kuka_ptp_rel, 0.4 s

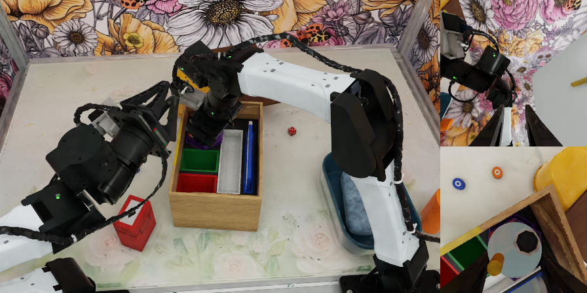R joints 45 121 107 -57 4 -10, 355 32 115, 27 17 -95, 79 -60 12, 76. L joints -52 42 29 22 -21 -105, 234 102 348, 85 -51 15, 4 34 94, 32. Camera -240 47 813, 61 -4 -79, -6 -100 0

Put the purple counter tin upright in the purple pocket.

R: PTP_REL {A1 0.40, A2 1.88, A3 2.82, A4 -1.00, A5 0.13, A6 0.35}
R: GRIP(35.2)
L: GRIP(32.8)
